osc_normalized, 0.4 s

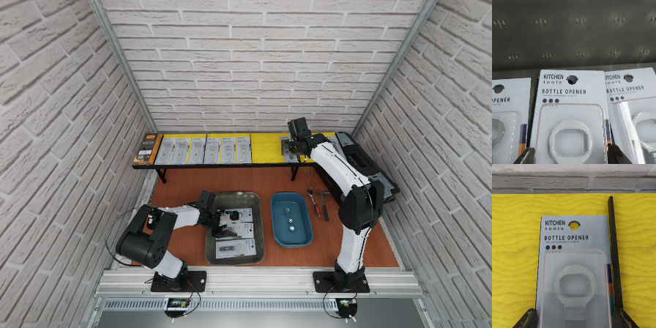R 503 -145 224, 65 2 -76, 4 -100 0, 60. L 200 105 34, -3 -76 -65, -100 3 2, 50. Camera -124 61 886, 63 -1 -78, 0 -100 1

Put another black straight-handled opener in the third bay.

[-0.020, 0.002, 0.081, 0.001, 0.003, 0.004, -0.36, 0.012, -0.003, 0.069, 0.000, 0.000, 0.000, -0.09]
